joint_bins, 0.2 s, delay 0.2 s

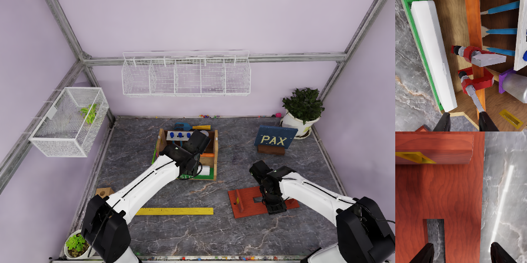R joints 27 91 56 -58 14 108, 236 -229 46, 6 -24 -97, -99 -16 -2, 58. L joints -37 97 85 -51 -18 -112, 363 98 176, 53 -3 -85, 83 -17 53, 27. Camera -60 60 872, 64 1 -77, 0 -100 -2

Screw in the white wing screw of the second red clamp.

128 132 125 133 128 128 166 136 151 167 93 141 119 78
